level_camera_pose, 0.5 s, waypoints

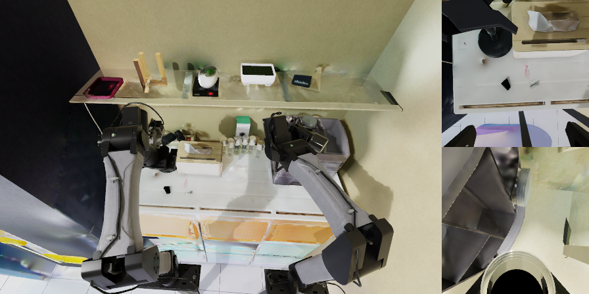R 305 485 466, 80 26 54, 17 -96 22, 50. L -197 520 384, 5 90 44, 100 -2 -7, 92. Camera 774, 0 75 66, 100 -1 0
R576621366580526554517404522050 L451630346505590544600498493092

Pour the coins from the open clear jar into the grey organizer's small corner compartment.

R574622351573530561562433459039
